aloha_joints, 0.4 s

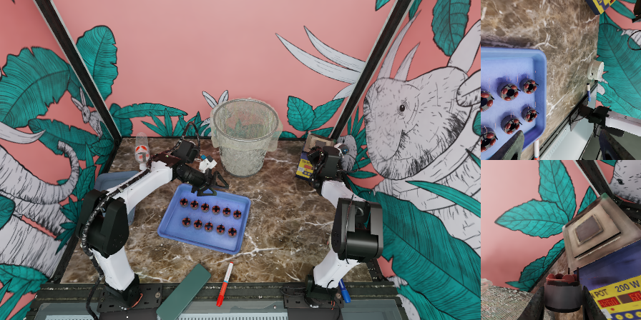R joints -7 97 58 19 2 51, 505 -382 188, 92 -16 -35, -38 -58 -72, 35. L joints -29 104 83 -45 47 -29, 323 21 174, -6 -78 -62, -8 -62 78, 70. Camera -125 -23 900, 63 -4 -77, -1 -100 4
[-0.503, 1.817, 1.456, -0.786, 0.817, -0.509, 0.77, -0.124, 1.700, 1.013, 0.332, 0.027, 0.893, 0.38]

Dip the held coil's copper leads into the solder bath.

[-0.503, 1.817, 1.456, -0.786, 0.817, -0.509, 0.77, -0.112, 1.516, 0.750, 0.587, -0.150, 0.714, 0.25]
